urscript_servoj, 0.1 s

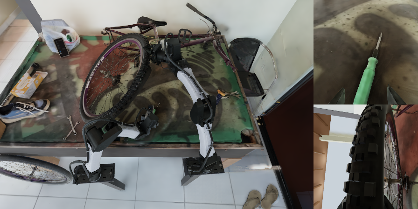R joints 19 125 130 -14 -34 77, 558 -16 394, 59 80 -13, 2 -18 -98, 39. L joints -55 116 54 21 -33 -25, 342 -20 41, 81 -20 -54, -25 -97 -2, 52. Camera -171 -30 978, 54 -3 -84, -7 -100 -1
servoj([0.3354, 2.1883, 2.2630, -0.2490, -0.5861, 1.3506]) # right
rq_move(146) # right
servoj([-0.9672, 2.0310, 0.9418, 0.3624, -0.5804, -0.4327]) # left
rq_move(110) # left

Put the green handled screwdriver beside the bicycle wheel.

servoj([0.3352, 2.1877, 2.2559, -0.2540, -0.5804, 1.3500]) # right
rq_move(193) # right
rq_move(111) # left
